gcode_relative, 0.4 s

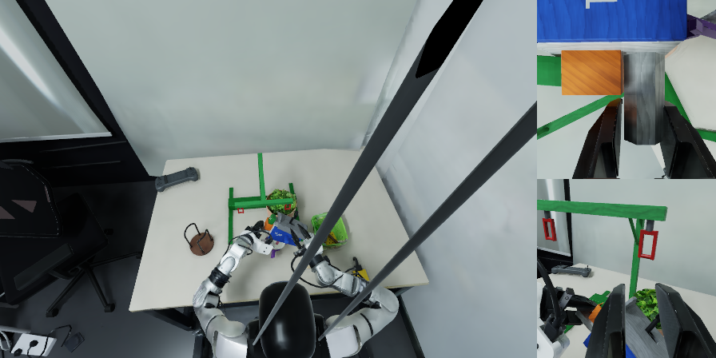R 308 -62 286, 90 42 12, 41 -91 8, 21. L 395 55 159, 77 -42 -48, -30 43 -85, 24. Camera -59 41 1023, 62 -3 -78, -6 -100 -1

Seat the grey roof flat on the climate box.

T1 G91 G1 X0.0 Y0.0 Z0.0 A0.0 B0.0 C0.0 S21.7
T2 G91 G1 X-12.8 Y6.8 Z-4.8 A-9.7 B-3.6 C2.9 S0.0
